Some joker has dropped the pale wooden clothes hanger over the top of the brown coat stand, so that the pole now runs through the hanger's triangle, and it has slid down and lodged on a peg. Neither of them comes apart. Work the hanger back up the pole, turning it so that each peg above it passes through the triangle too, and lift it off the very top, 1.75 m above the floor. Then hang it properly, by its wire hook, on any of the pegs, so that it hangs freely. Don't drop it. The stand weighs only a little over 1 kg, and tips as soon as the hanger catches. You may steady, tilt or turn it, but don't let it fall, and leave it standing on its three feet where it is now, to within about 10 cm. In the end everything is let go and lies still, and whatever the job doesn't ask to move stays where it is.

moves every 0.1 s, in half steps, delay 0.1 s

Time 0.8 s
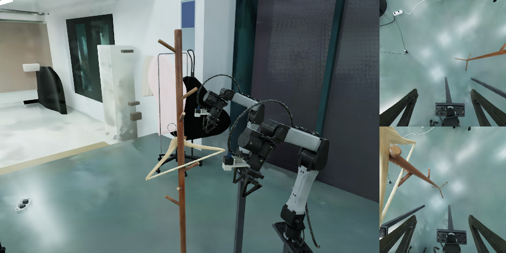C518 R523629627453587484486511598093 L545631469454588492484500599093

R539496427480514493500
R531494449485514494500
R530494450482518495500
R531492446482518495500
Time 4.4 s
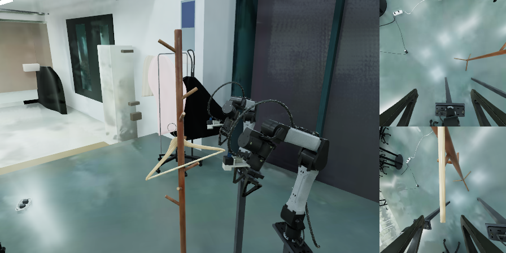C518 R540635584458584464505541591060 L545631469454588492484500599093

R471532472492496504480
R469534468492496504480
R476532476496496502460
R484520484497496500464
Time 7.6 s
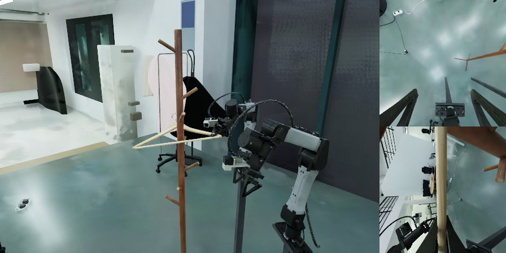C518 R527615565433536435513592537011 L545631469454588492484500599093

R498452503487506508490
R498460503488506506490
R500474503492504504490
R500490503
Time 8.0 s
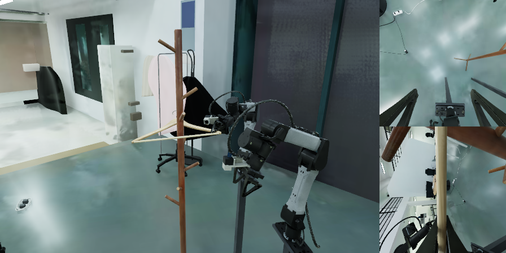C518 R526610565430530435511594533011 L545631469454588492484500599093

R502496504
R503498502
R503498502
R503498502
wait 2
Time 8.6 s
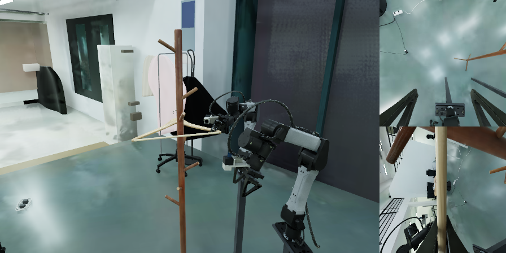C518 R526610565429529436511594531011 L545631469454588492484500599093

hold
hold
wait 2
R505498496498508503490
R509492491495516507490
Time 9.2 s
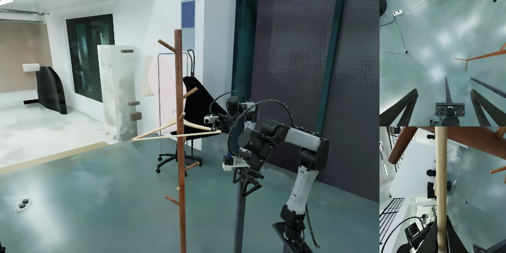C518 R526609565429529436510594531011 L545631469454588492484500599093

R500486476494530513490
R482484463491542516490
R460486450492552519490
R446492445493556520490
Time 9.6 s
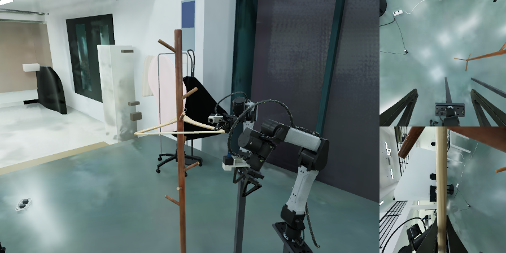C518 R529606559422523441507596528011 L545631469454588492484500599093

R439490455492558521490
R437484465491558520490
R436480470491558520490
R439480469493556520490
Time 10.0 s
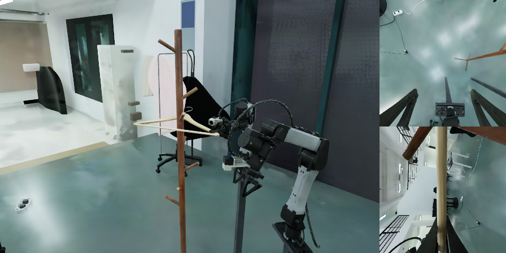C518 R523605550410514459505597523011 L545631469454588492484500599093

R439488465498556520490
R442496461501554520490
R440500460503554517490
R438502463505552513490
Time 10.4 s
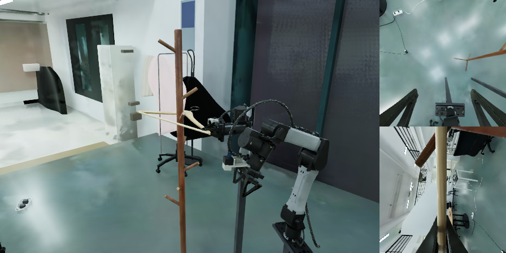C518 R512599541401500487498599512011 L545631469454588492484500599093

R438498473508550510490
R438500481510546507490
R443486491513534506490
R452472495514522508490
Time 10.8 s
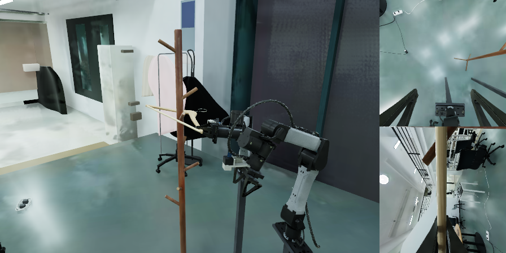C518 R505594536401492511493600505011 L545631469454588492484500599093

R471462496518508510490
R484458491519498511490
R499460484524488512490
R508460474525480513490
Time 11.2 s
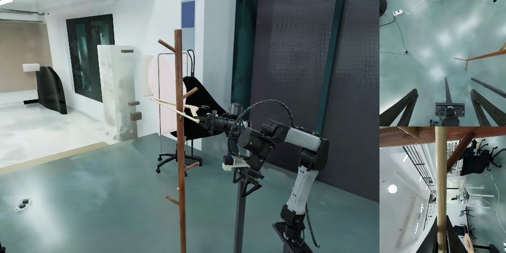C518 R503583540403487520487599497011 L545631469454588492484500599093

R534470470525468510490
R557466481519460508490
R576468500514450505490
R578472511506444502490
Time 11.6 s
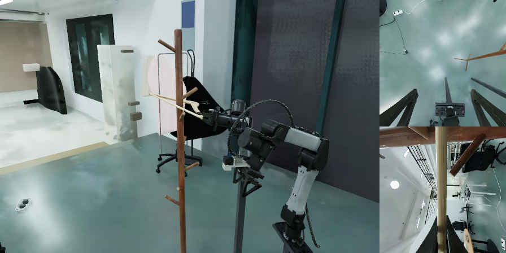C518 R509579541402485511485599499011 L545631469454588492484500599093

R560490515512442501490
R546506508517440500490
R540520502524440497490
R544524499527438497490
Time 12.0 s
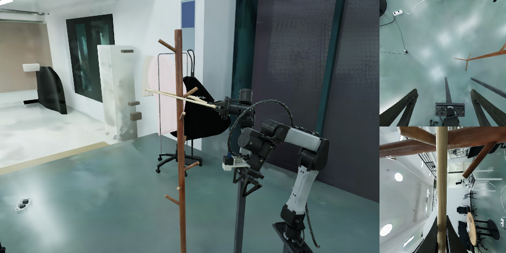C518 R520570551402482488483598490011 L545631469454588492484500599093

R550526506527436497490
R554528514525436496490
R555526519525436496490
R557526523525436496490
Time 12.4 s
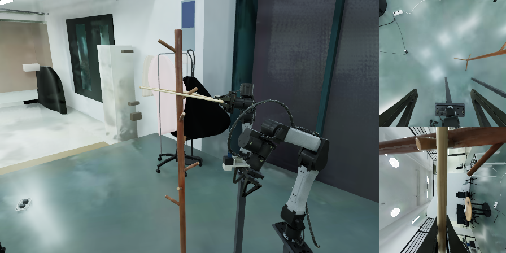C518 R528566560409482462485598488011 L545631469454588492484500599093

R554520528527440500490
R553514532528442502490
R539504520527450507490
R527498510526460508490
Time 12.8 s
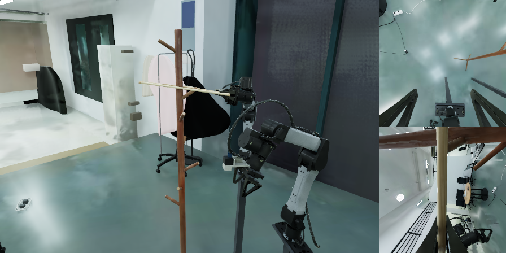C518 R536561569421481442485598488011 L545631469454588492484500599093

R509486491522470511490
R496482478521478512490
R483484466521484515490
R469488456521488515490
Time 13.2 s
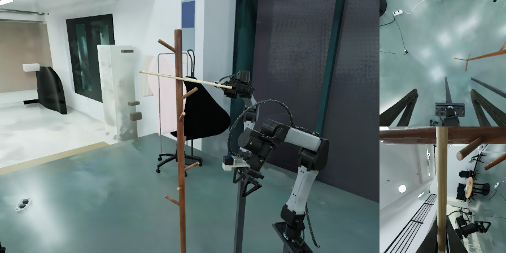C518 R538553576430478432481597488011 L545631469454588492484500599093

R466496454522492513490
R465498456520492514490
R478508462518492510490
R487518469515494506490
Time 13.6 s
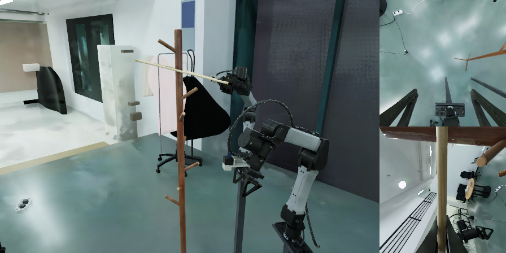C518 R533547573432475431474596491011 L545631469454588492484500599093

R494522474515494503490
R494522477513494502490
R493522475512494501490
R493524475512494501490
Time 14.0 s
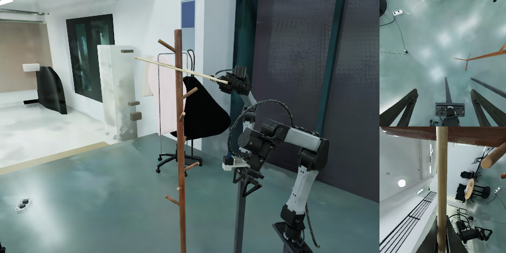C518 R533546573433475430472596492011 L545631469454588492484500599093

R492524477512496501490
R493520483508498499490
R494512491
R497508498
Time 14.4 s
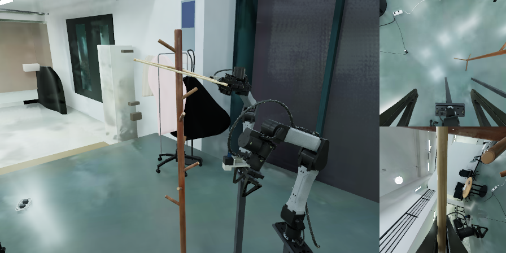C518 R532548570435478427472596496011 L545631469454588492484500599093

hold
hold
hold
R499496504
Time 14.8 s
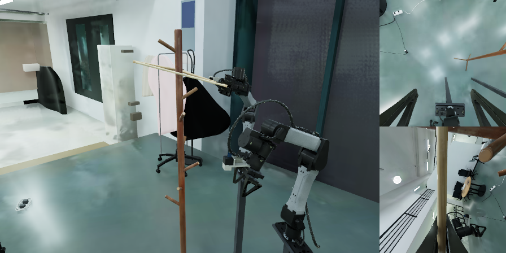C518 R532549569435479427473596497011 L545631469454588492484500599093

R499496504
R499496504
R500496503
R500496503
R490484503498502506490
R480474501499504509490
R468460497500506514490
R463450491501506520490
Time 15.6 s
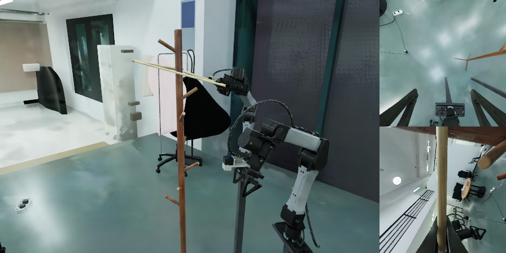C518 R530549570434479428472596498011 L545631469454588492484500599093

R460450487502504521490
R462454485503504524490
R469454485504502525490
R475456487505502528490
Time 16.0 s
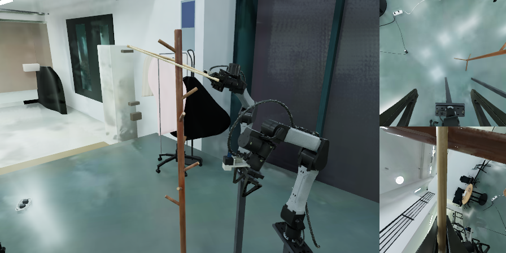C518 R521541569432472432462593500011 L545631469454588492484500599093

R484454488505502531490
R491456491504500532490
R500456493504500532490
R505454493503500534490
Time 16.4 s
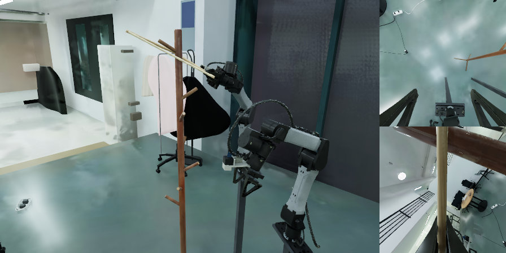C518 R517537568433467433453588504011 L545631469454588492484500599093

R512454494505502535490
R516456494506502536490
R521462495507504535490
R525466493510504534490
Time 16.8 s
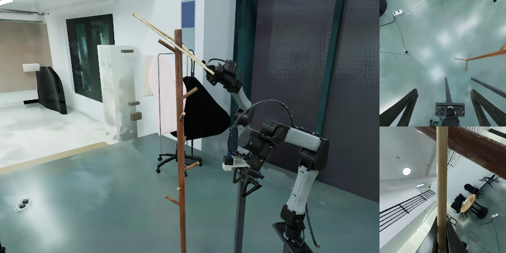C518 R518531568438458434439579508011 L545631469454588492484500599093

R530474492511504532490
R538478488515504530490
R548494485522504528490
R560506481529506525490
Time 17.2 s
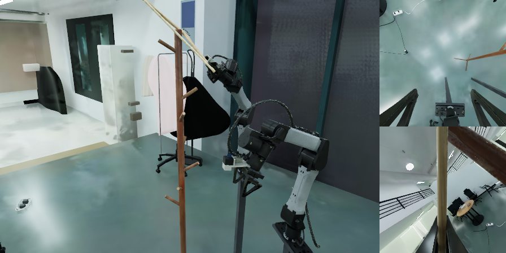C518 R520527568441454434429569515011 L545631469454588492484500599093

R565526484536506518490
R563542491541510512490
R550564491545512502490
R536582487547514496490
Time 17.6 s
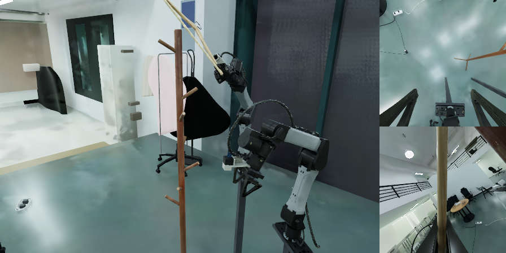C518 R531530566445459427423558526011 L545631469454588492484500599093

R518602478548514487490
R505616472550516481490
R496628470551518477490
R494636477550518474490
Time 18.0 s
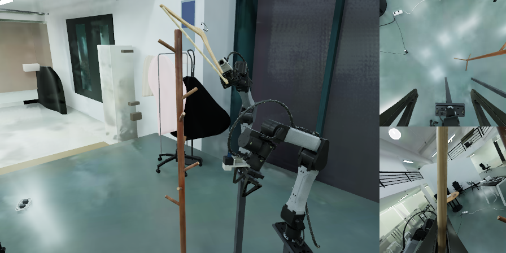C518 R536540564441474424425554539011 L545631469454588492484500599093

R496640488550520474490
R500638497549522476490
R502632504548522477490
R503630507546522476490
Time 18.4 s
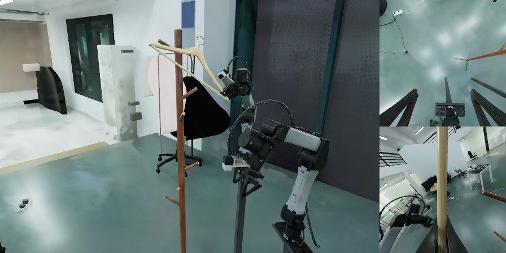C518 R536563558434505425436548560011 L545631469454588492484500599093

R501630506545524478490
R502636501546526476490
R501644498546526476490
R499650494548526477490
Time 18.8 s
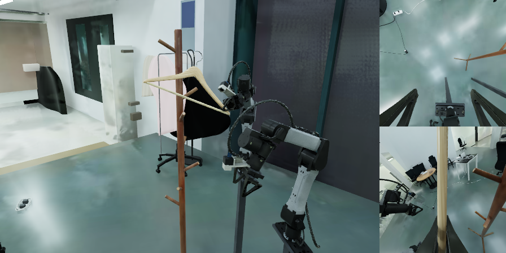C518 R537582558430528434445538575011 L545631469454588492484500599093

R498654496548528477490
R501650496548528480490
R502638501544528482490
R500628507542528486490
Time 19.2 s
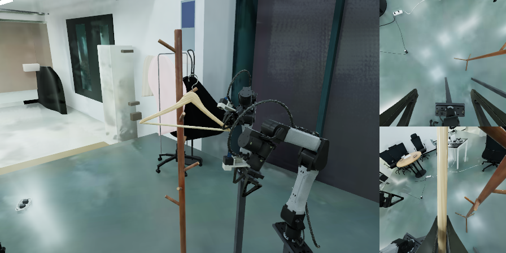C518 R538604555430551450455523586011 L545631469454588492484500599093

R495612521535530485490
R492600529531530487490
R489580536523530492490
R487564540517528493490
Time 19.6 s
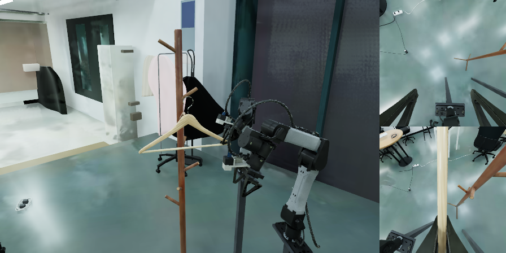C518 R538622555432565466464511592011 L545631469454588492484500599093

R487538532511524498490
R490518525508518503490
R489508519507516505490
R487508518507514505490
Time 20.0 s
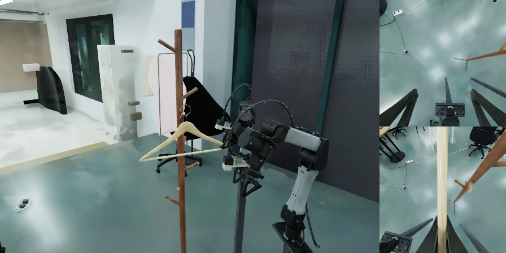C518 R539627557434569471468509594011 L545631469454588492484500599093

R487508518507514505490
R488506516507514505490
R490506515505512506490
R490502510504508505490
